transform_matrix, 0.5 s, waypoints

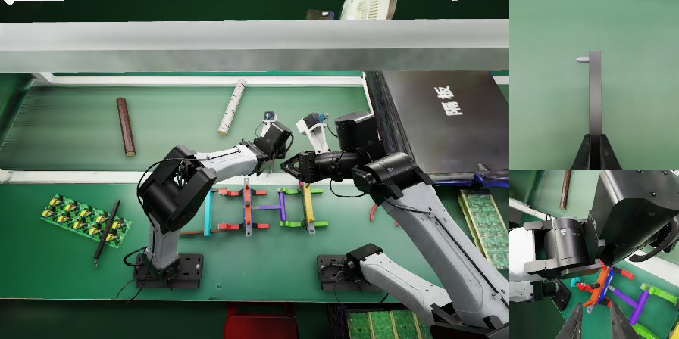R 233 -70 243, 26 72 -64, 39 -69 -61, 28. L 406 -49 45, 64 -22 -74, -13 -98 17, 11. Camera 3 5 773, 38 2 -92, 1 -100 -2
right matrix: 0.883 0.389 0.262 0.233 0.089 -0.686 0.722 -0.070 0.460 -0.615 -0.641 0.243; gripper: 0.028
left matrix: 0.760 -0.133 0.637 0.406 0.013 -0.976 -0.219 -0.049 0.650 0.175 -0.739 0.045; gripper: 0.011

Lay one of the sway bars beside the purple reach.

right matrix: 0.774 0.618 0.141 0.273 0.367 -0.619 0.694 -0.081 0.516 -0.485 -0.706 0.182
left matrix: 0.554 -0.197 0.809 0.394 0.232 -0.896 -0.377 -0.009 0.800 0.397 -0.451 0.104; gripper: 0.000
